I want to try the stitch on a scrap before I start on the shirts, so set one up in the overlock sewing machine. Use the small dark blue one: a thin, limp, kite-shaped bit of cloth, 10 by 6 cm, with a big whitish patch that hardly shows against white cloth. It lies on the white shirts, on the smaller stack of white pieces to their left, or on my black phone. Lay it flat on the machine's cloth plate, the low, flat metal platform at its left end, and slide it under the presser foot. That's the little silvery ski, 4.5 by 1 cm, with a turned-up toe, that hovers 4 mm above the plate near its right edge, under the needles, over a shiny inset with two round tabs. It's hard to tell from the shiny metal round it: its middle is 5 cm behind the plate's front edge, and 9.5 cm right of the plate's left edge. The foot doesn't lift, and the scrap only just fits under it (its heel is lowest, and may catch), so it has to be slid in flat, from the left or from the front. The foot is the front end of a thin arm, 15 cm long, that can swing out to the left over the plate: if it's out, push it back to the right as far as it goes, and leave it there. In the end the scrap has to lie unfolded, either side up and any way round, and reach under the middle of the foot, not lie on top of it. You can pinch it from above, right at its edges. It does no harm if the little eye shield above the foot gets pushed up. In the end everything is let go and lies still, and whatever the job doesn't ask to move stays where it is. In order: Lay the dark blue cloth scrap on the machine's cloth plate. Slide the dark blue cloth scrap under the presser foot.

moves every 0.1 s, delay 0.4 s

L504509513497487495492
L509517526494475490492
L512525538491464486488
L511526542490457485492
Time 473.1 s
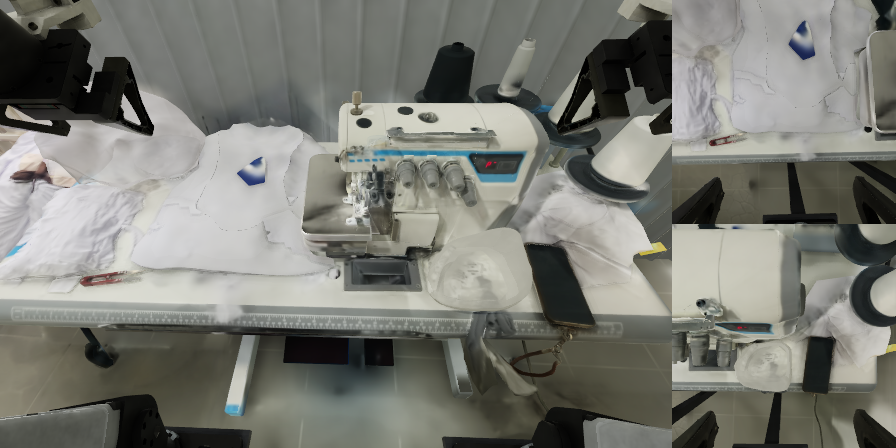C549 R569543320500588547600500499093 L436544324503588547600499496093

L508521543492453485487
L508517542494451485491
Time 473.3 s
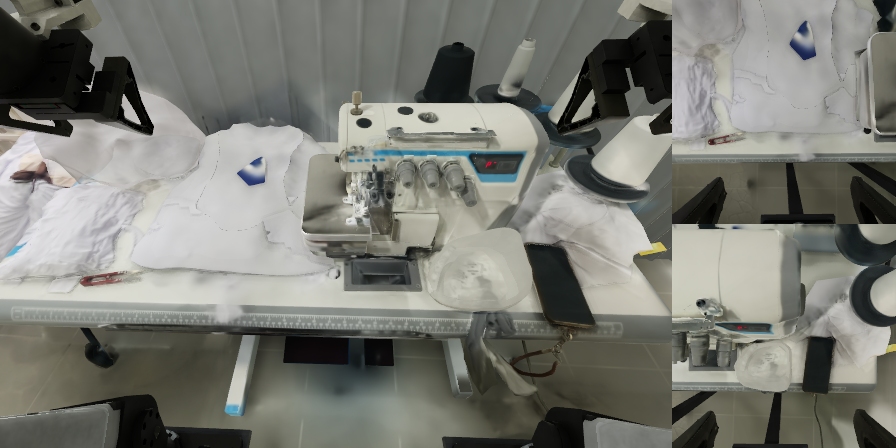C549 R569543320500588547600500499093 L437545325503589546600497500088

L509518540493450485488
L510522539492450485492
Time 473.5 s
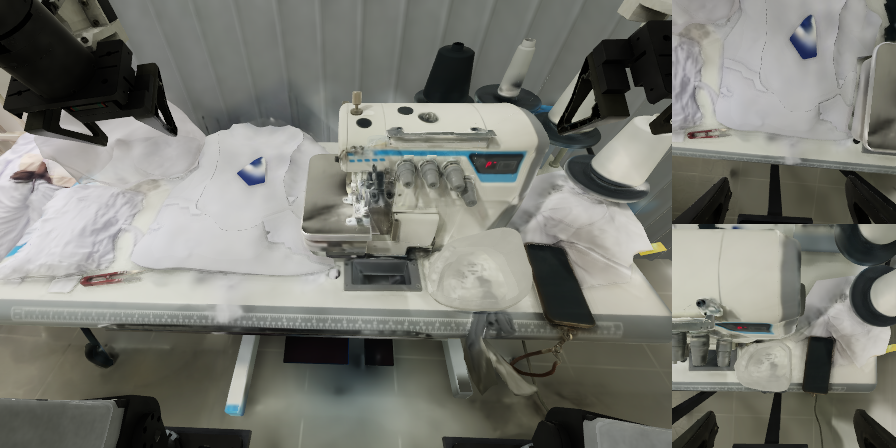C549 R569543320500588547600500499093 L440551331503592538598491515081

L511528538491451485488
L512534536489452484492
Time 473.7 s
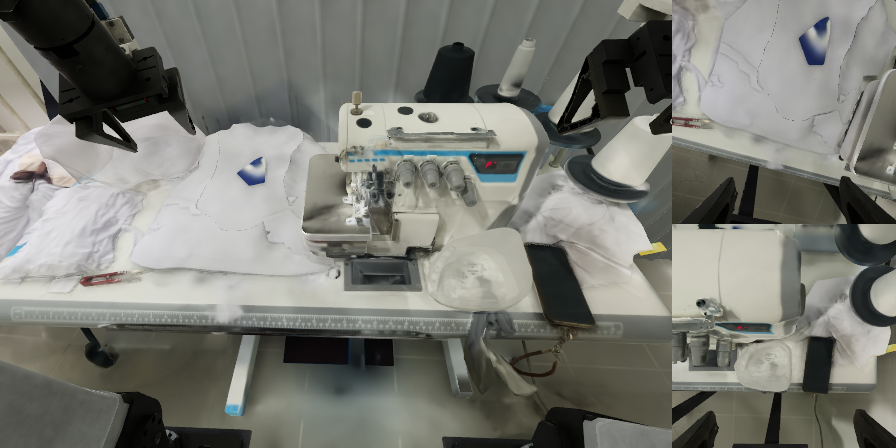C549 R569543320500588547600500499093 L442555336502594534594487530075

L512538535489452483488
L514540536489452482492
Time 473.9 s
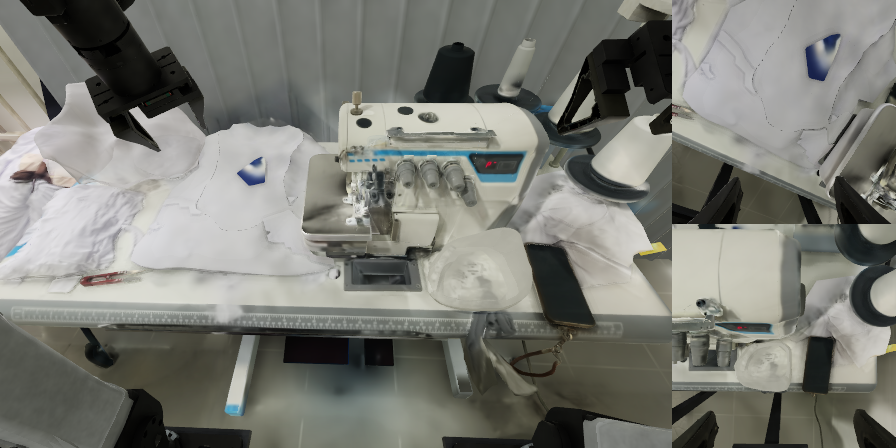C549 R569543320500588547600500499093 L444559345502595530581481556065

L517541535489453482488
L518541536489453482492
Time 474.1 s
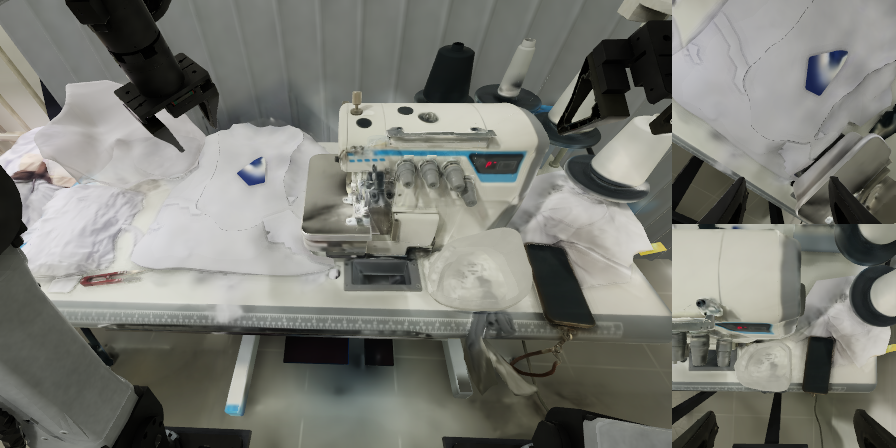C549 R569543320500588547600500499093 L445565352502597525565480573057

L518542534489455482488
L518543532489457482492
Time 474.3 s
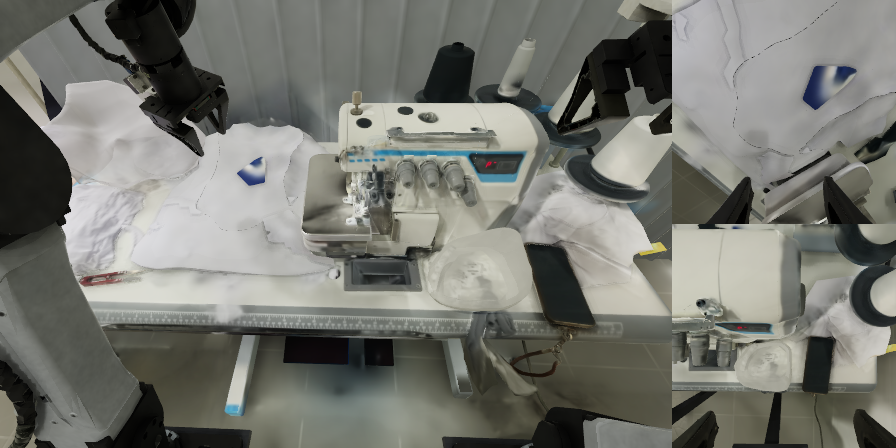C549 R569543320500588547600500499093 L447572358504598520545480587050

L515544523491465485494
L512544516492472488500
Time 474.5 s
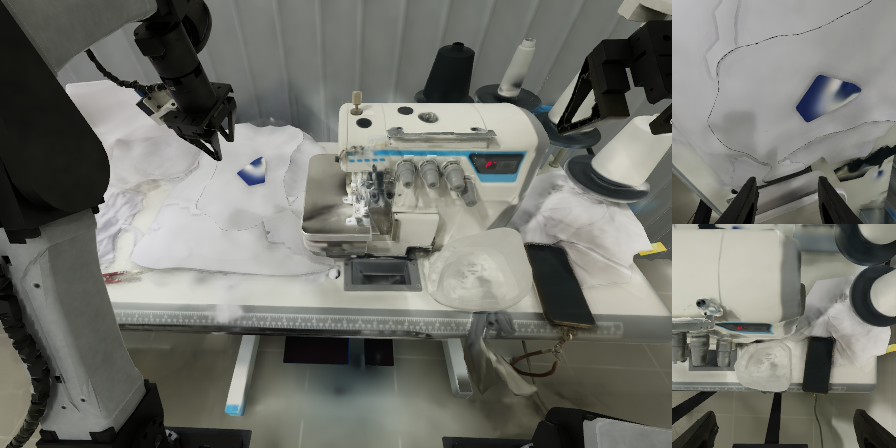C549 R569543320500588547600500499093 L449579364508598516523482596042

L508529507494482492500
L506518502495489495500
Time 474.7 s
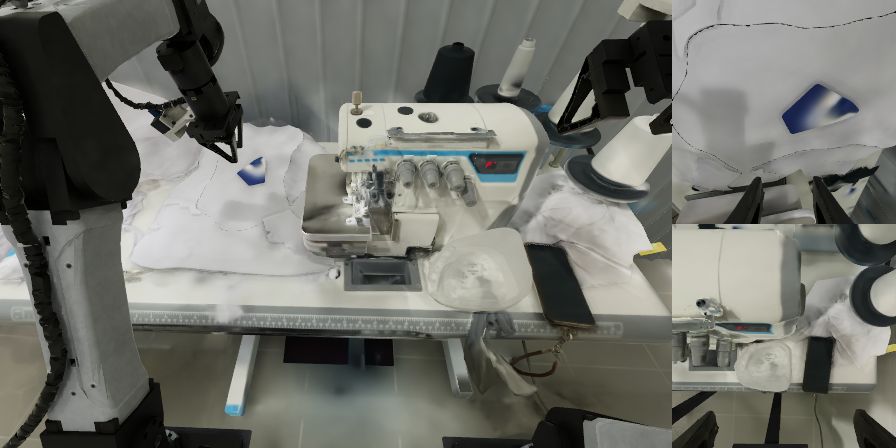C549 R569543320500588547600500499093 L451586371512598514501485599035

L504510498496494497500
L503507495496497498500
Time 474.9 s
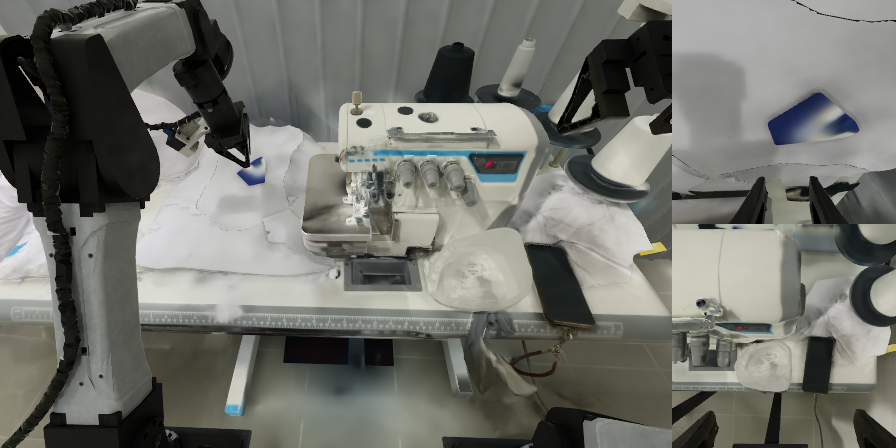C549 R569543320500588547600500499093 L453593375516598514484489598032

L502508493495498499500
L501508492495498499500
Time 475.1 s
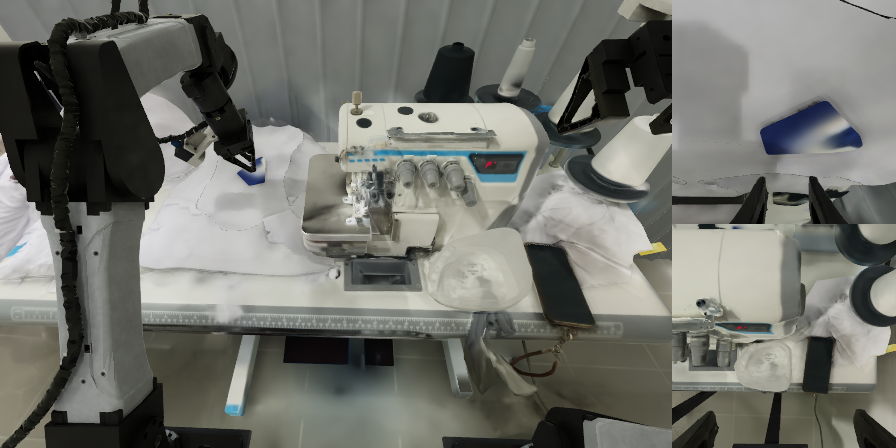C549 R569543320500588547600500499093 L454597377519597514475491596031

L501508492495499499500
L501507492495499499500
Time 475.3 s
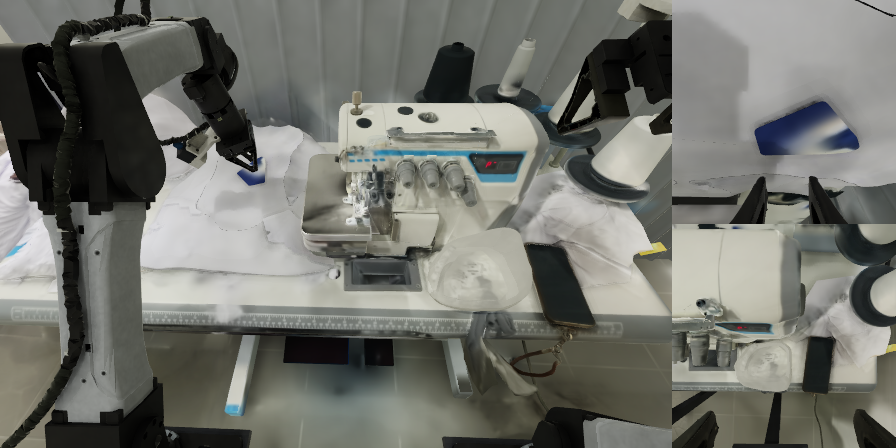C549 R569543320500588547600500499093 L454597378519597515473490596031

L501505494496500500500
L500502496
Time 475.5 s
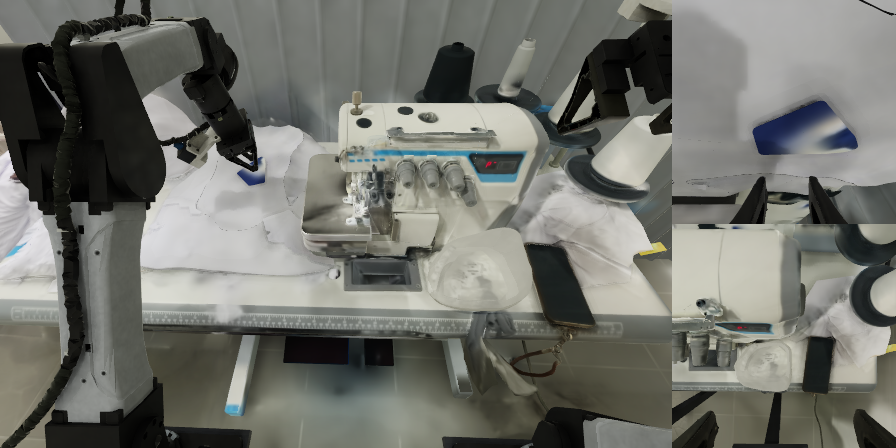C549 R569543320500588547600500499093 L454598378519597516472490596031

hold
L500498500
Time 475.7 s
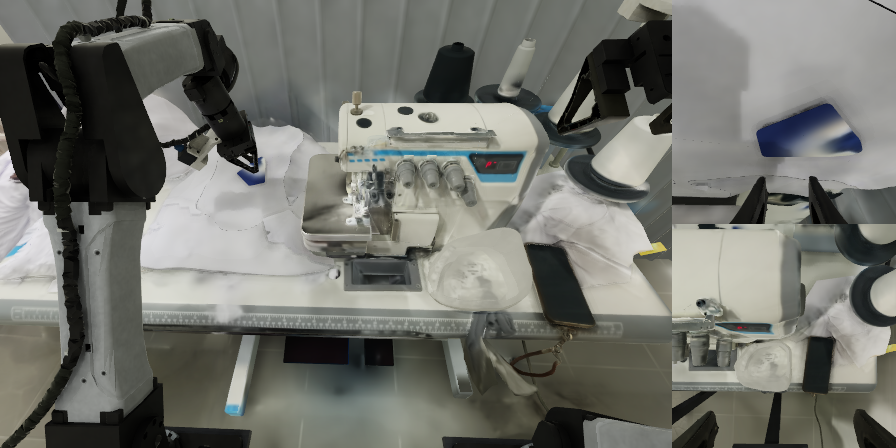C549 R569543320500588547600500499093 L454598378520597514471492595031

L500497502
L500497503
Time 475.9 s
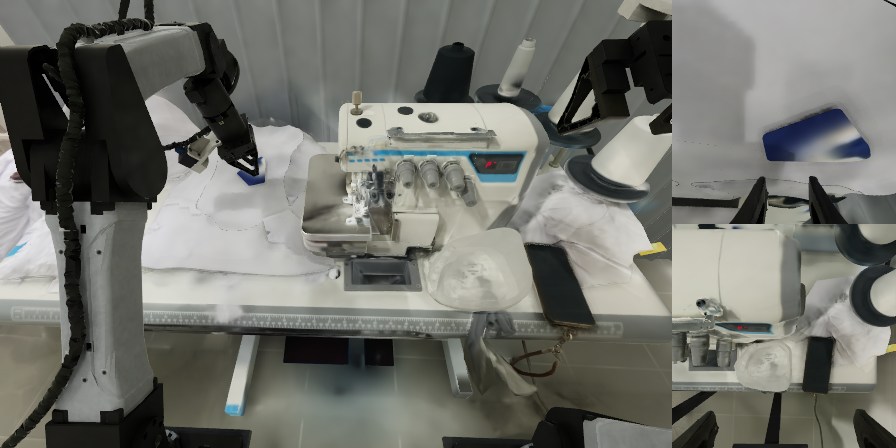C549 R569543320500588547600500499093 L454600377520597512471494596031

L500497503
L500497503
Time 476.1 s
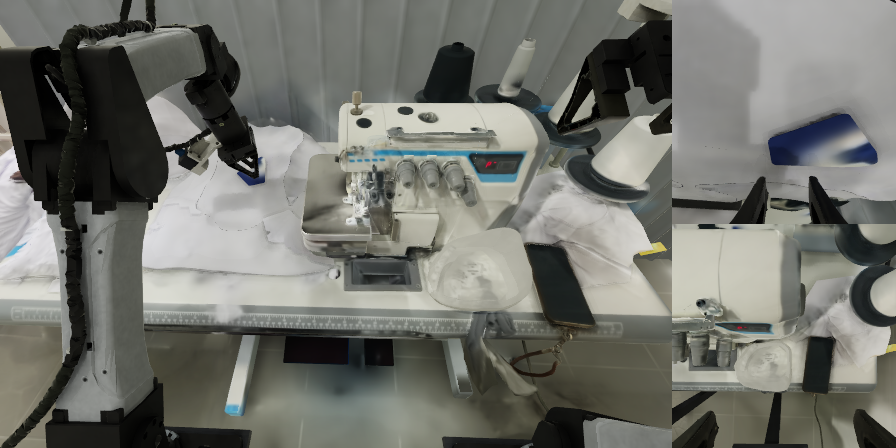C549 R569543320500588547600500499093 L454600376520597510471496596031

L500498502
hold
hold
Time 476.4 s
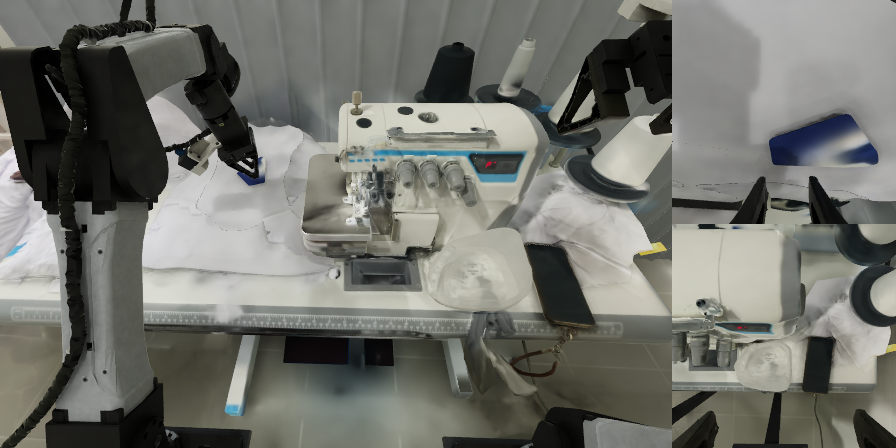C549 R569543320500588547600500499093 L454600376520597510471496596031

hold
L500502498
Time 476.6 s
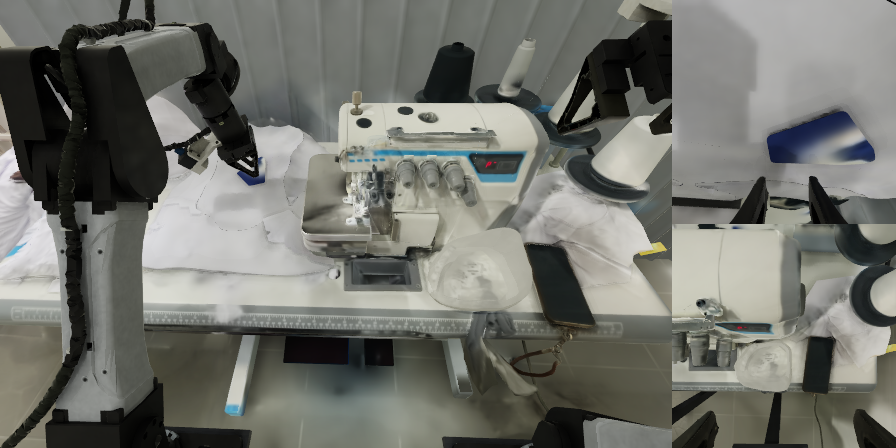C549 R569543320500588547600500499093 L454600376520597511471495596031

L501504496498500500500
L501505496
L501506494
L501508493496501500500
L501508493496500500500
L501508495497500500500
L501510495497500500500
L501510496497500500500
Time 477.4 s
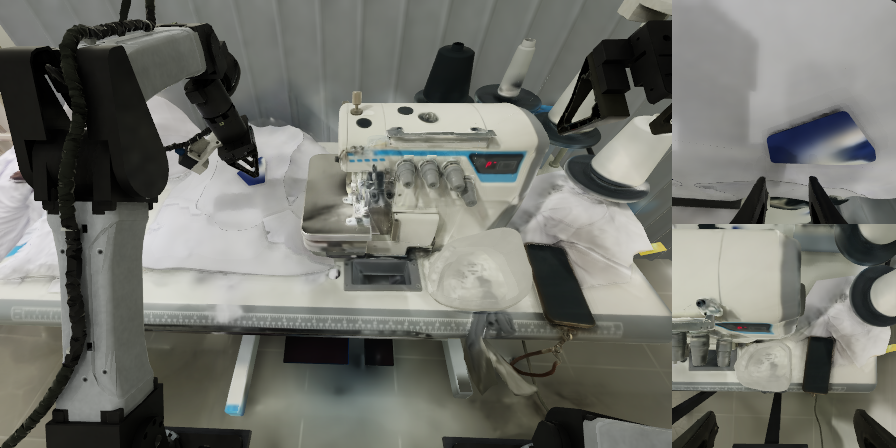C549 R569543320500588547600500499093 L454600376520597510471496596031

L501513495496500500500
L500515495496500500500
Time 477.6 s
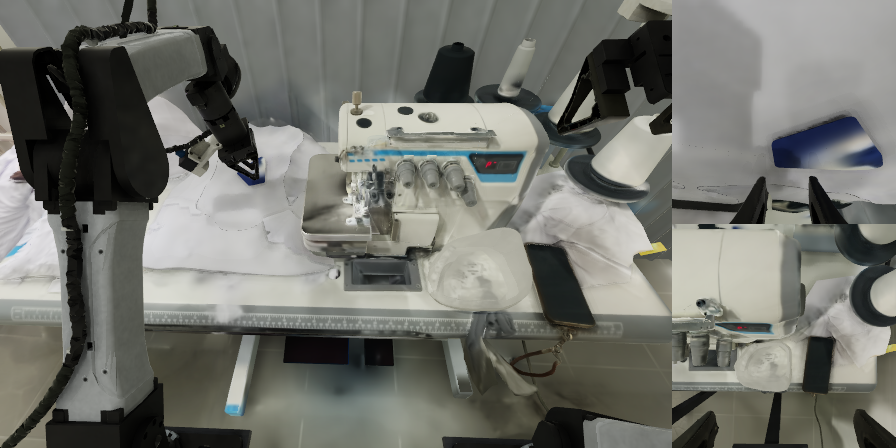C549 R569543320500588547600500499093 L454601375520598509471497596031

L500515495496500500500
L500514495496500500500
L500515496496500500500
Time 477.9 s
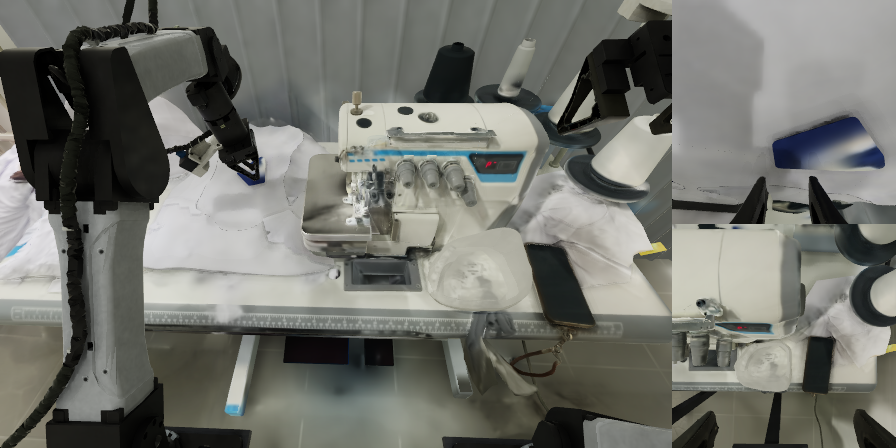C549 R569543320500588547600500499093 L455601375520598509471497596031

L500515496497500500500
L500515496497500500500
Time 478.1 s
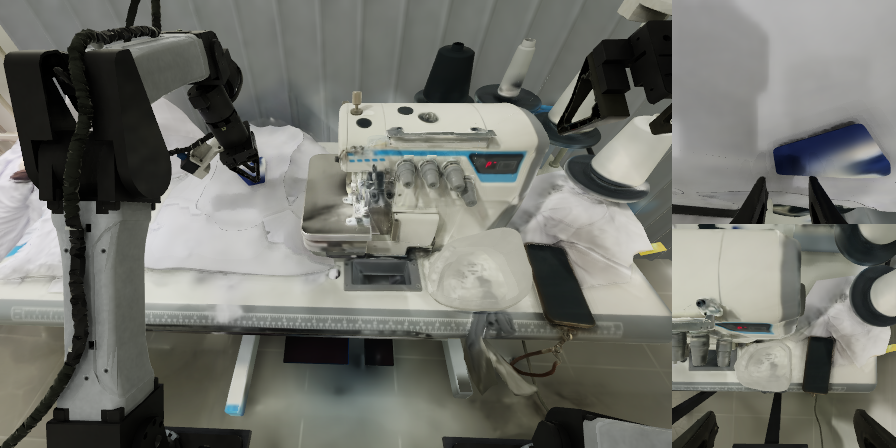C549 R569543320500588547600500499093 L455603375520598507471499596031

L500514496
L500515496
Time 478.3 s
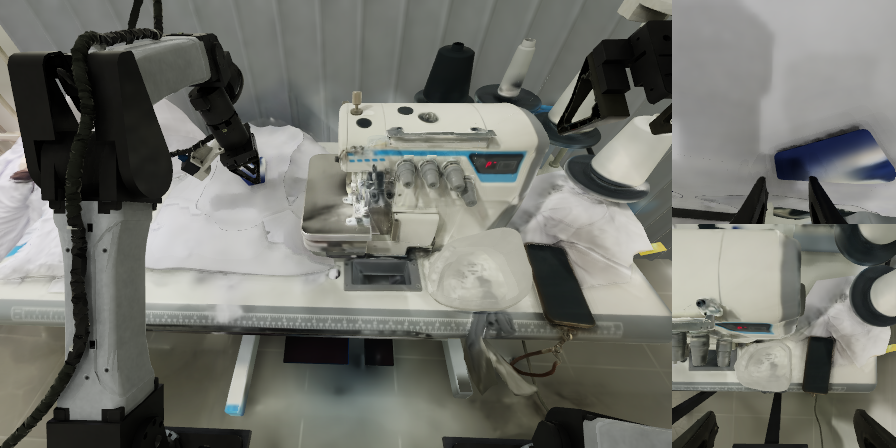C549 R569543320500588547600500499093 L455604375520598506471499596031

L500516496497500500500
L500500500500500500500
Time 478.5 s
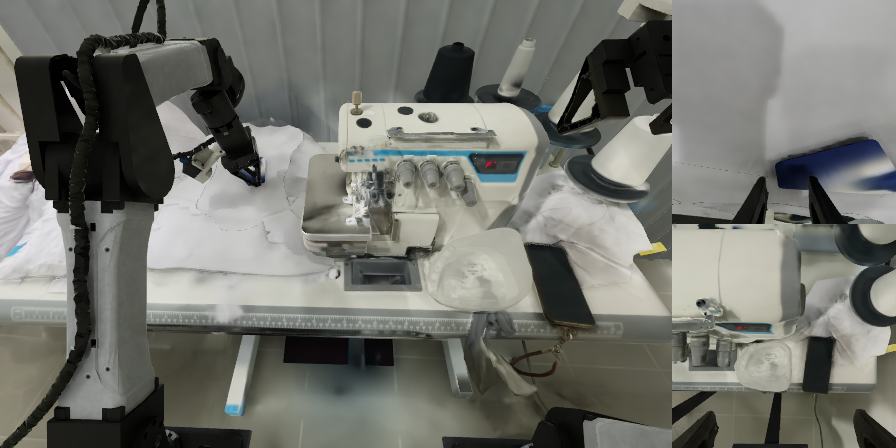C549 R569543320500588547600500499093 L455605375520598505471501596031

L500500500
hold
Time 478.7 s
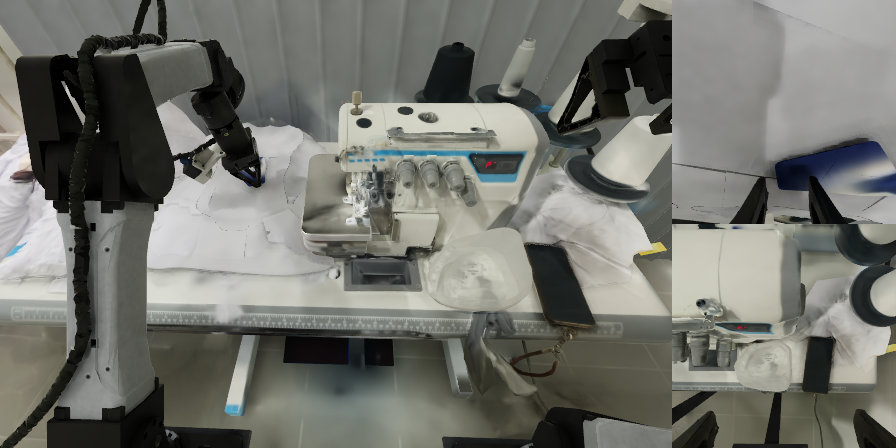C549 R569543320500588547600500499093 L455606375520598505471501596031

hold
L500501500500500500469
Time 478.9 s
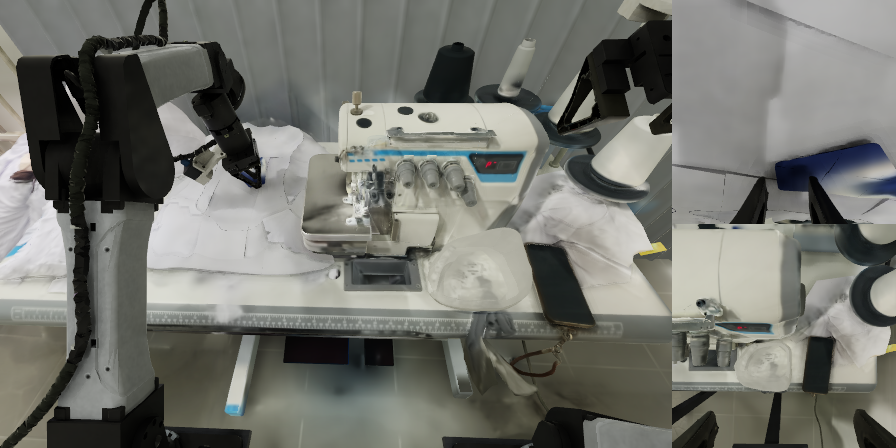C549 R569543320500588547600500499093 L455606375520598505471501596031

L500501500500500500469
L500503498499500500486
L500503498499500500492
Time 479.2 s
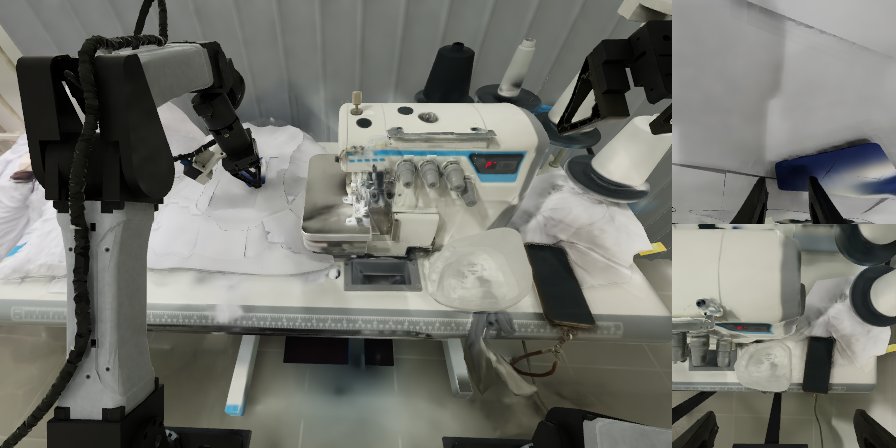C549 R569543320500588547600500499093 L455606375520598505471501596031

L500503498499500500492
L500503498499500500492
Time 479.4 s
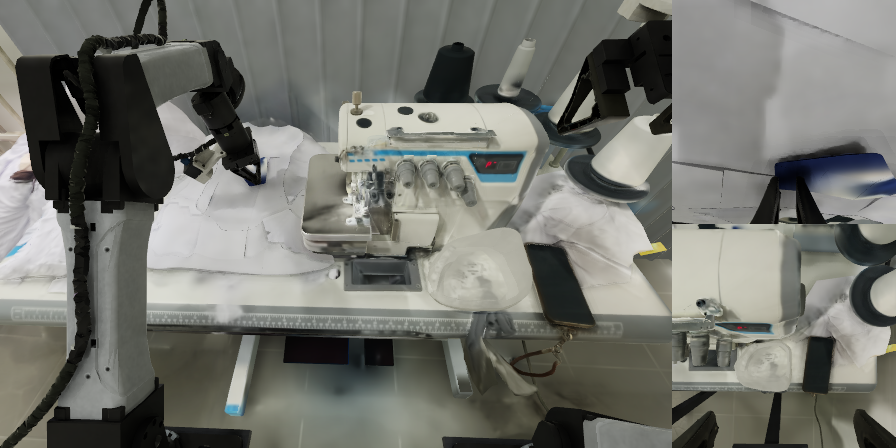C549 R569543320500588547600500499093 L455606375520598506471500596011

L500503498
L500503498
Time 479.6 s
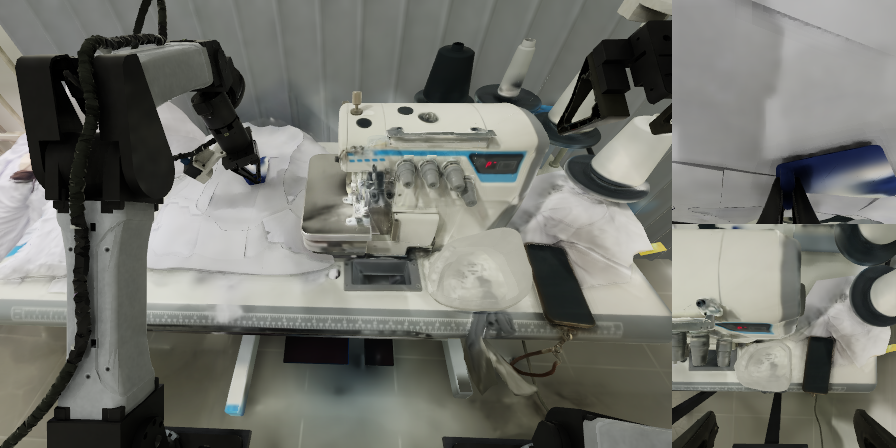C549 R569543320500588547600500499093 L455606375520598506471500596009

L500502499
L500502498
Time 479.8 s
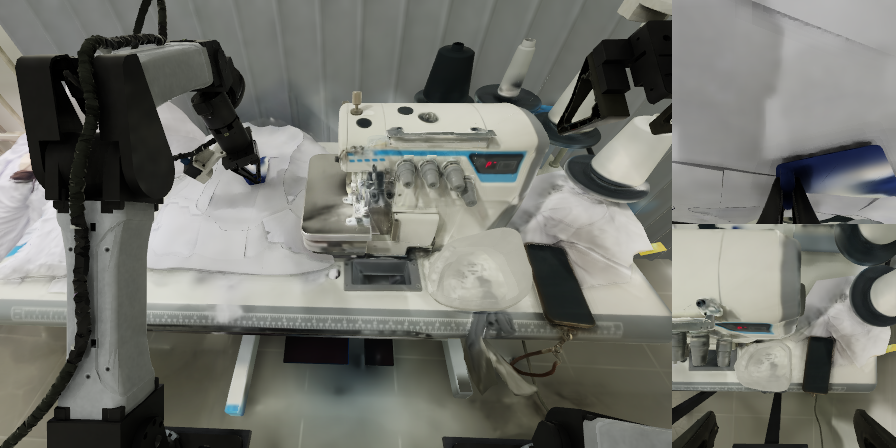C549 R569543320500588547600500499093 L455606375520598506471500596009

hold
hold
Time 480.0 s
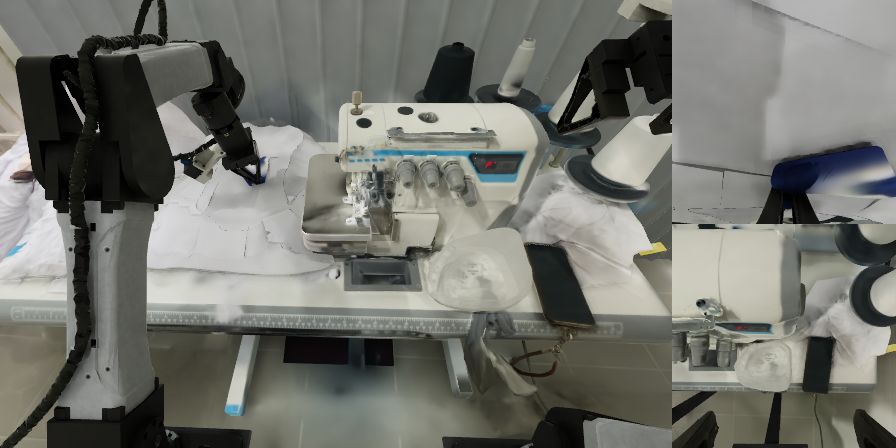C549 R569543320500588547600500499093 L455606375520598506471500596009

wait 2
L500495499501500500506
L500488500502500500500
L500471500
L500454500503501500500
L503442498505504501500
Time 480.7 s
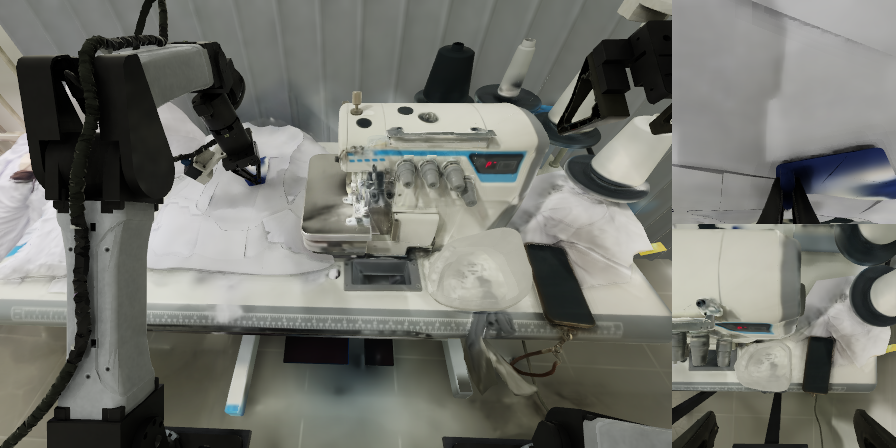C549 R569543320500588547600500499093 L455606375520598506471500596009

L505442496507507502500
L508450487508513504500
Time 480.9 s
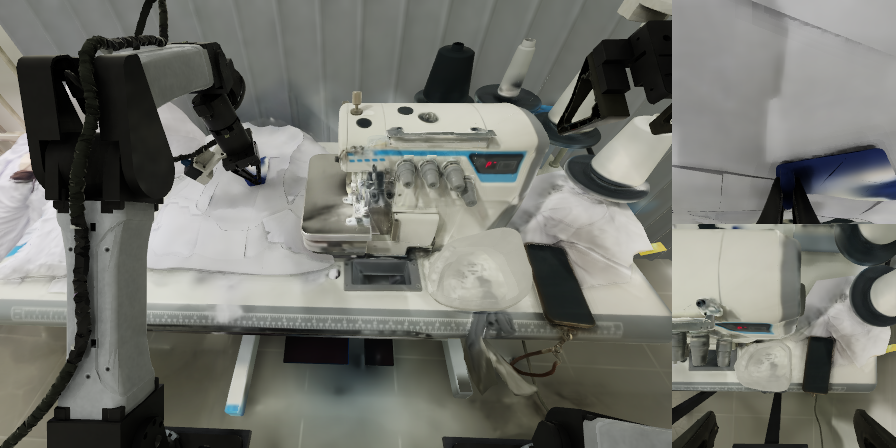C549 R569543320500588547600500499093 L455606375520598506471500596009

L510450484511517506500
L510443485517520507500
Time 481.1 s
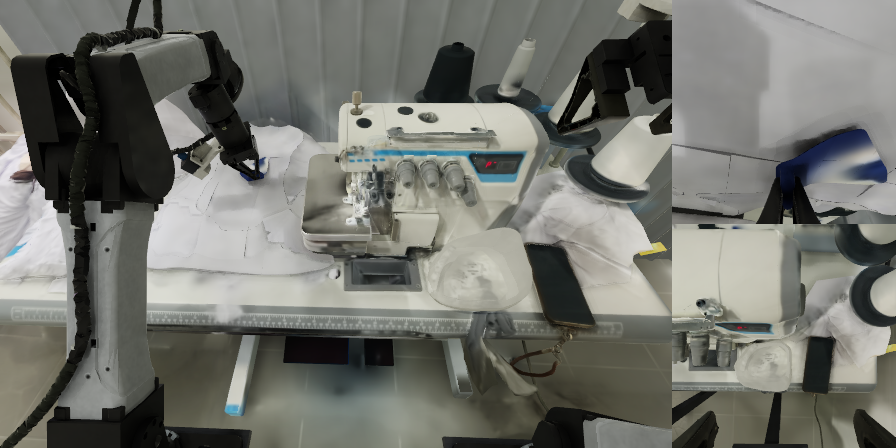C549 R569543320500588547600500499093 L455600375520598507472499596009

L510439487520521507500
L509440491522521507500
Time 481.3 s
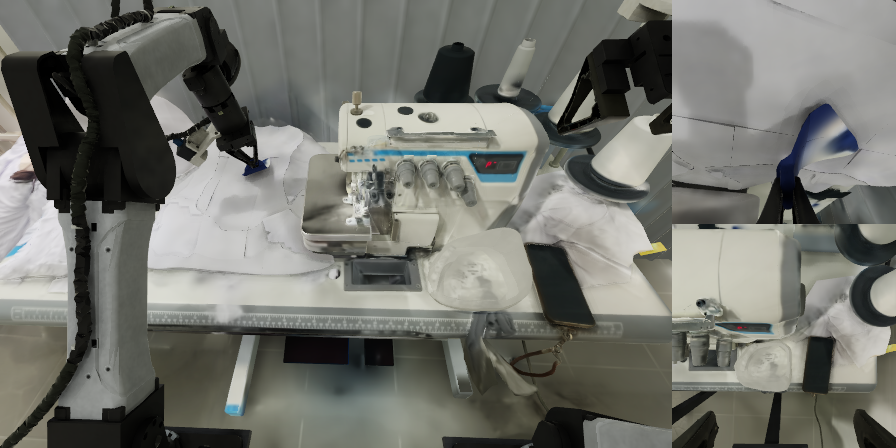C549 R569543320500588547600500499093 L456595375520598508475497597009

L509445495523521507500
L510451495522521505500
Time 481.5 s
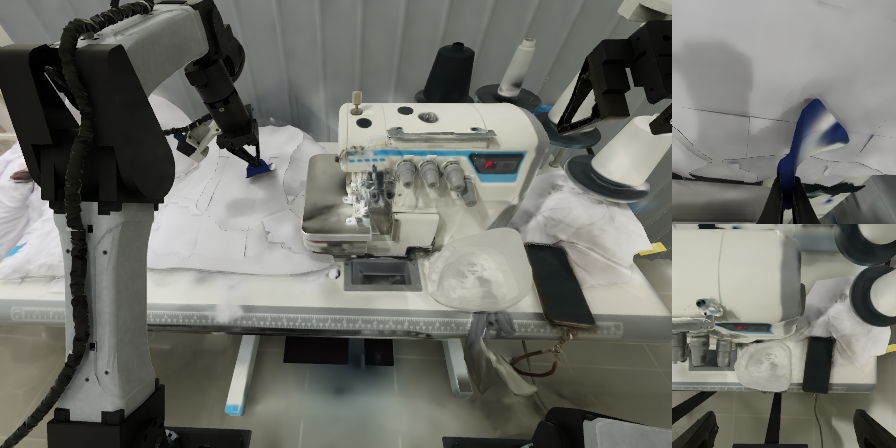C549 R569543320500588547600500499093 L458591372519598508483496598009

L511454495522521502500
L512457496523520497500
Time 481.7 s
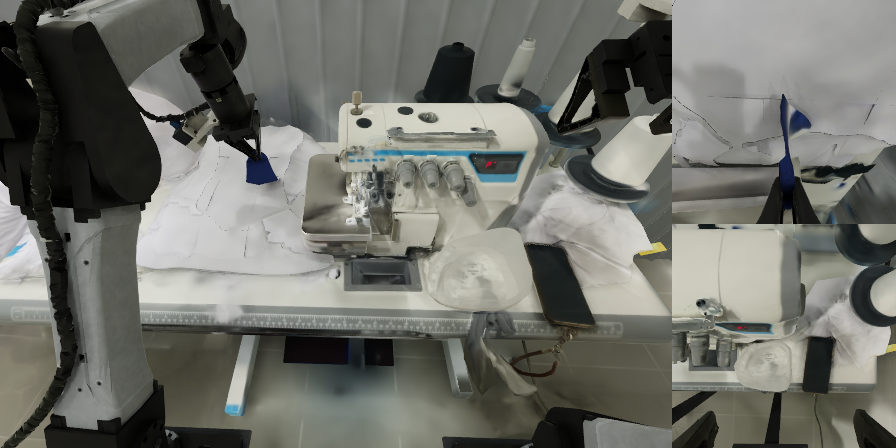C549 R569543320500588547600500499093 L461584368518598512494489599009

L513458496523520492500
L517459496523520488500
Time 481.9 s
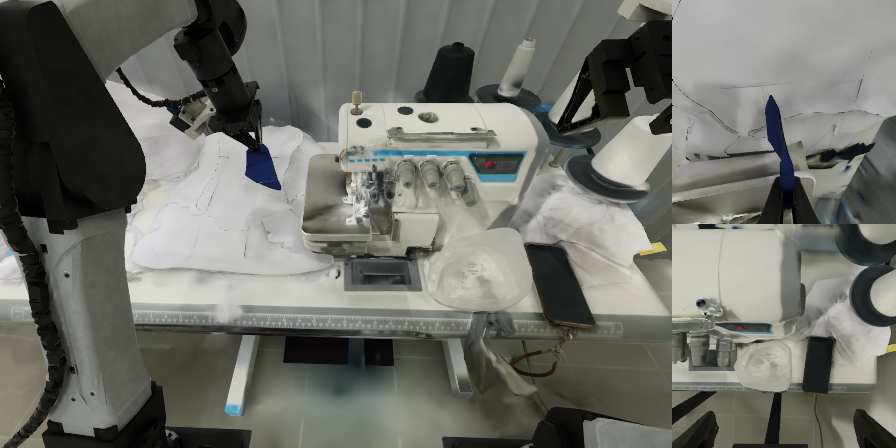C549 R569543320500588547600500499093 L463578366517597517504482598009

L520458498524521486500
L522458498524521485500
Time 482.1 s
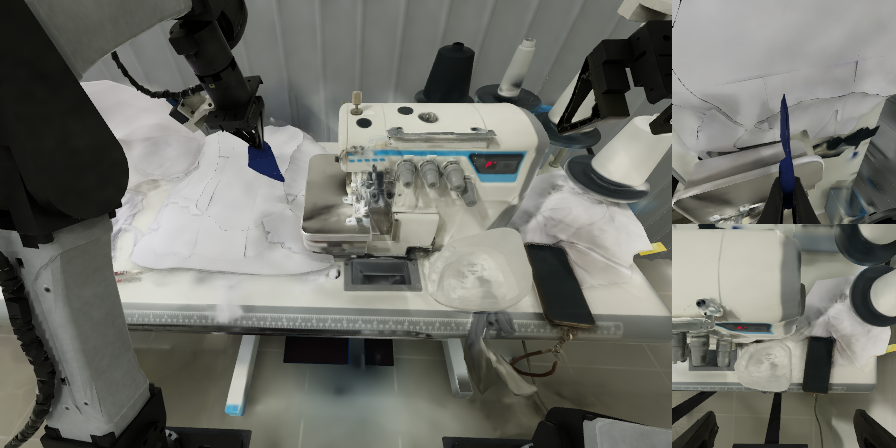C549 R569543320500588547600500499093 L464575363518596521514477596009

L521458499525521485500
L524460501523518486500
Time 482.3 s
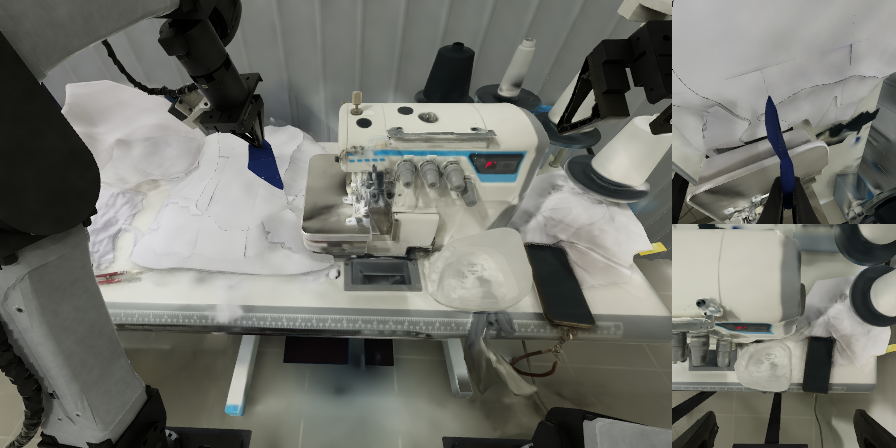C549 R569543320500588547600500499093 L466572360523594524522471593009

L528461502522516487500
L533466505518511490500
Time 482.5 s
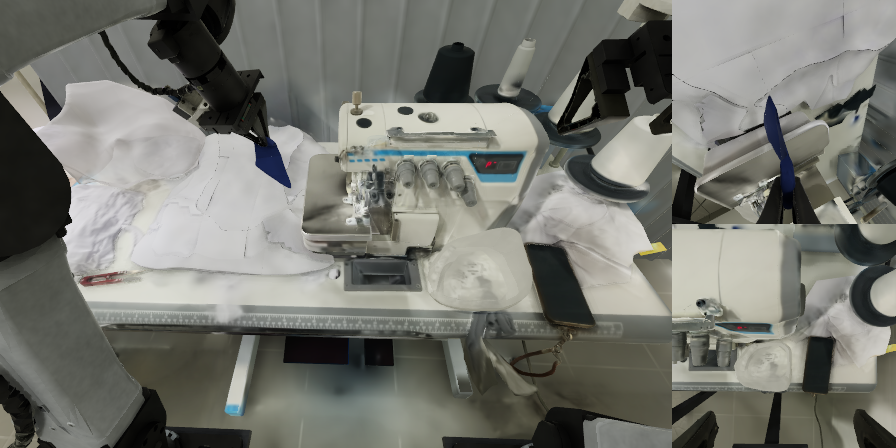C549 R569543320500588547600500499093 L469570358531591527529464589009

L533470507516507493500
L533472507514505495500
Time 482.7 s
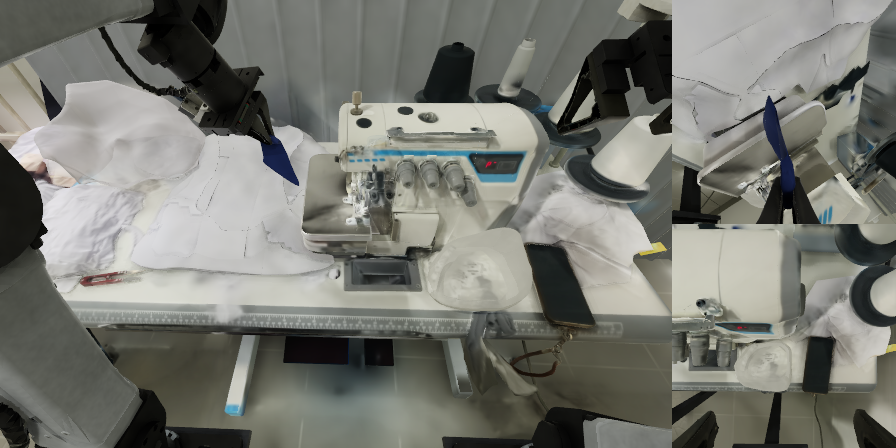C549 R569543320500588547600500499093 L472568356539587530533456584009

L521473508512502495500
L514474509511500496500
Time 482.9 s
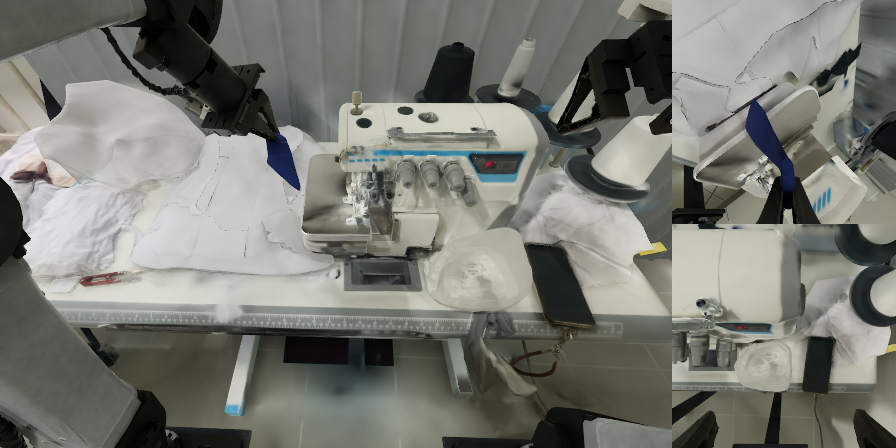C549 R569543320500588547600500499093 L475566356545583531536451579009

L512475509510499497500
L513476509510499497500
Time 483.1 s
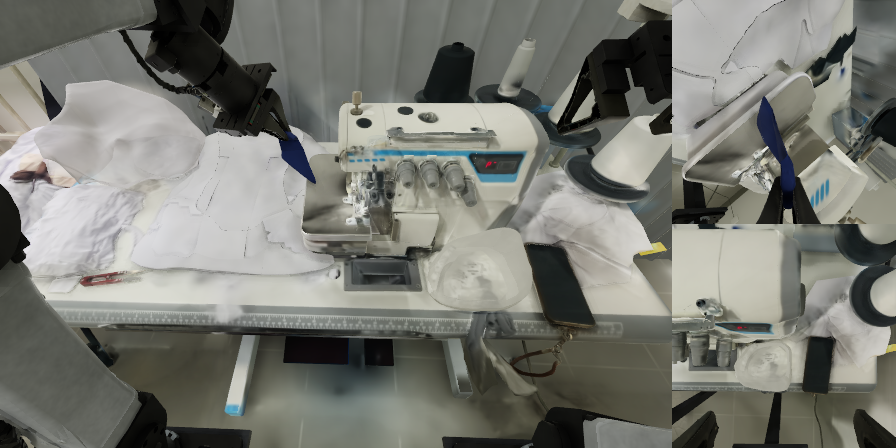C549 R569543320500588547600500499093 L480566355548582532539448576009

L513477509509499497500
L511477510509499497500
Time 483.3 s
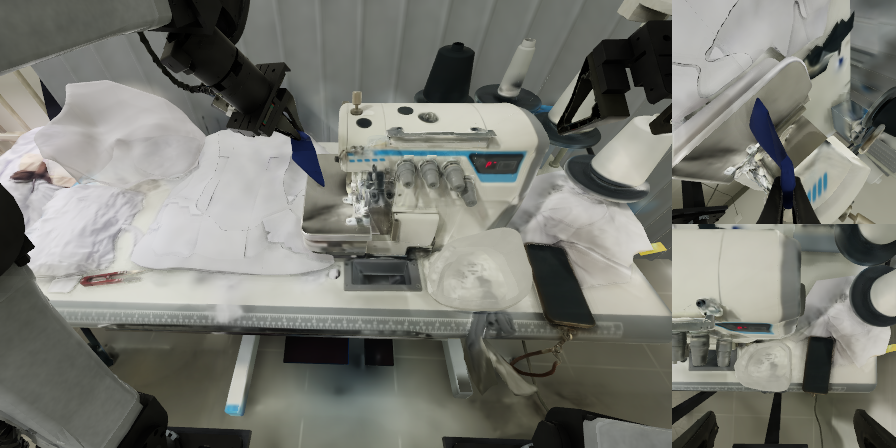C549 R569543320500588547600500499093 L484565355550581532540446574009

L510478511509498498500
L510478512510498498500
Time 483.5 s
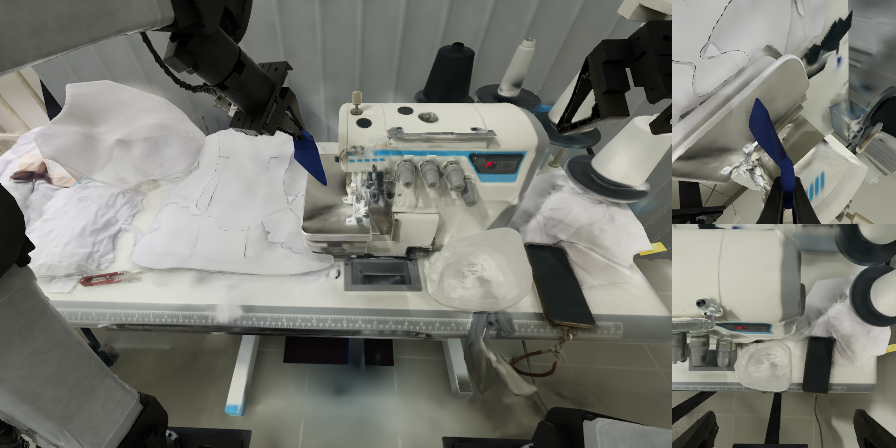C549 R569543320500588547600500499093 L485565355550580532539446574009

L509478512510498498500
L506479513510498498500
